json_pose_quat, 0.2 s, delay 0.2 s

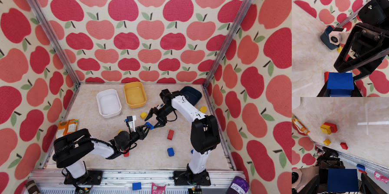R 266 -72 166, -28 66 -69, -36 -74 -56, 69. L 250 -56 160, 65 -75 -6, -40 -41 82, 31. Camera -115 -41 894, 63 0 -78, 0 -100 1
{"right": {"position": [0.266, -0.072, 0.166], "rotation": [0.337, -0.911, 0.125, 0.201], "gripper": 0.069}, "left": {"position": [0.250, -0.056, 0.160], "rotation": [0.540, 0.727, 0.036, 0.422], "gripper": 0.031}}

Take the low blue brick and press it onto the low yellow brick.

{"right": {"position": [0.281, -0.079, 0.170], "rotation": [0.349, -0.925, 0.054, 0.138], "gripper": 0.070}, "left": {"position": [0.227, -0.009, 0.155], "rotation": [0.520, 0.758, 0.096, 0.381], "gripper": 0.021}}
